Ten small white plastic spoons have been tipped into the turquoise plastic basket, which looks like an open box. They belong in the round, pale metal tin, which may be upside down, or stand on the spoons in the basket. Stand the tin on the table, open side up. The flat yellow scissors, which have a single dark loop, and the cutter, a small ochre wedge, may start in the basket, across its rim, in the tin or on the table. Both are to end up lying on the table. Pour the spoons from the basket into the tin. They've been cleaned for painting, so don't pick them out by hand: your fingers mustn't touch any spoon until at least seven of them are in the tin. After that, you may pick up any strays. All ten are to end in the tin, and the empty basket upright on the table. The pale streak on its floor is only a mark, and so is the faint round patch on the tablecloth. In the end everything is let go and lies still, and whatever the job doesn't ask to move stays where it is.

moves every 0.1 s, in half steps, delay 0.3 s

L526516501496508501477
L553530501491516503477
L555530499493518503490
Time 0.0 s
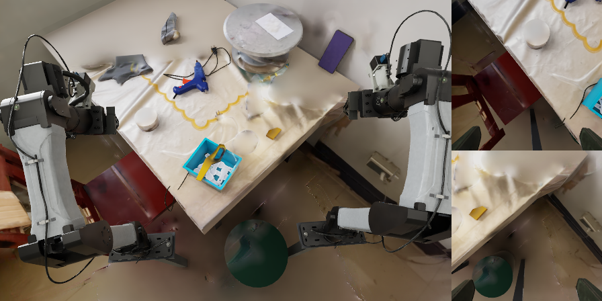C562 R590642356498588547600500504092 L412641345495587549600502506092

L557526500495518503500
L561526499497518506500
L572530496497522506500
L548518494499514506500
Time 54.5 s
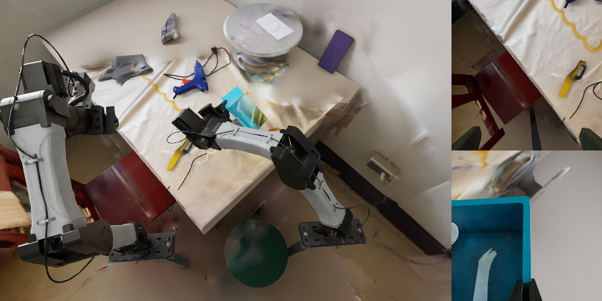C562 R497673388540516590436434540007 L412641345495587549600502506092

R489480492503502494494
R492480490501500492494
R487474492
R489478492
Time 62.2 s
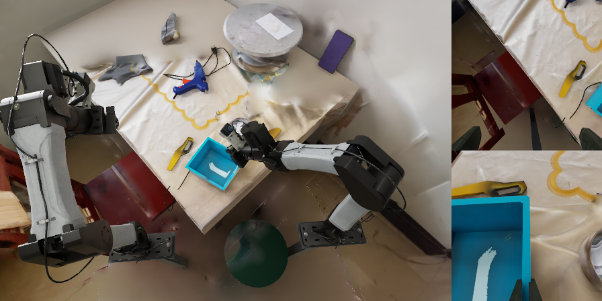C562 R497701356437567540555503583007 L412641345495587549600502506092

R501510492493498505494
R499506494
R501502496
hold
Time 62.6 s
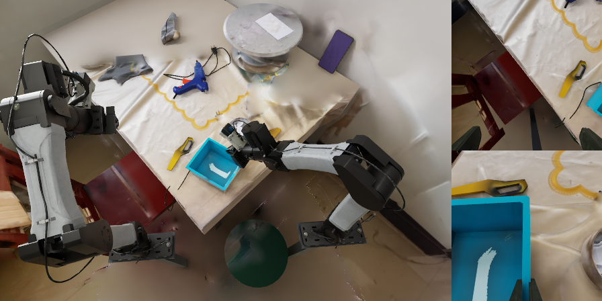C562 R497701355436567538555505584007 L412641345495587549600502506092

hold
hold
hold
R500498502500500500532
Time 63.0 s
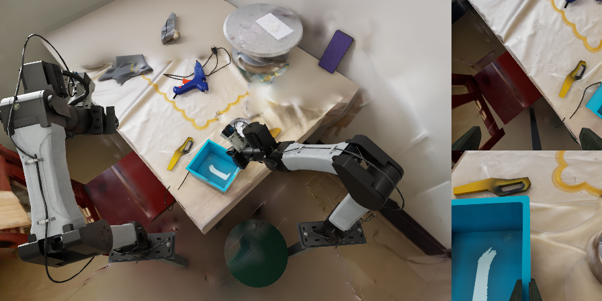C562 R497702355435567536554507584007 L412641345495587549600502506092

R500498502500500500532
R500498502502500500521
hold
hold
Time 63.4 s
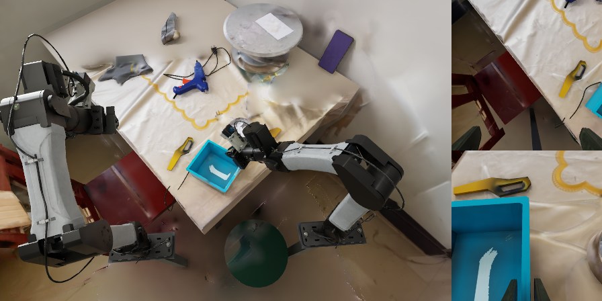C562 R497702355435567536554508584027 L412641345495587549600502506092

hold
R506454501504500501500
R510408500506500503500
R536372502507508505500
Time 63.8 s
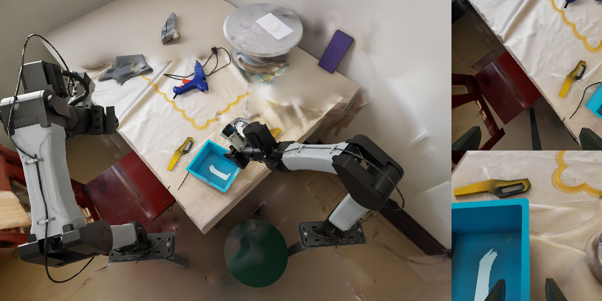C562 R497702355434566536554508584038 L412641345495587549600502506092

R553344513510514510500
R567372514507520505500
R568402516506524503500
R568426516502526500500
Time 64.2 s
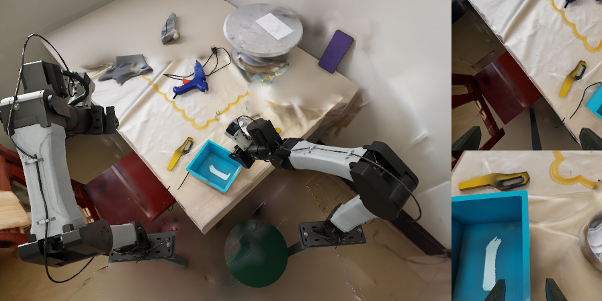C562 R503695352438570535556509582038 L412641345495587549600502506092

R550442517504520501500
R549436519506522501500
R560434515504522499500
R575426515502526498500
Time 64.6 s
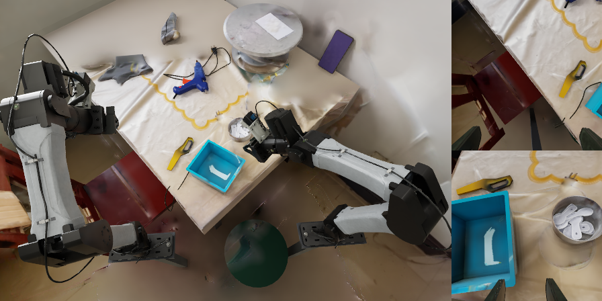C562 R515684352443572539565510575038 L412641345495587549600502506092

R552430517508520501500
R550432517508520501500
R561438513502522498500
R575432515503528496500
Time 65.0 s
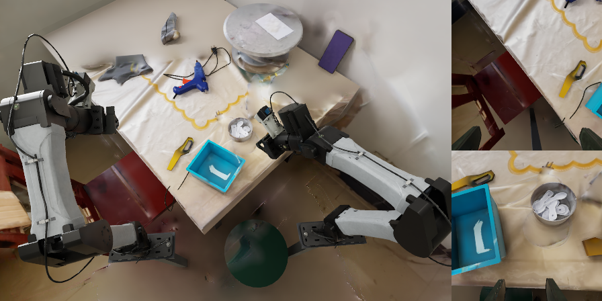C562 R525680352450576542572510568038 L412641345495587549600502506092

R552434515508520499500
R553436513508520499500
R565438509505522497500
R577432511503526494500
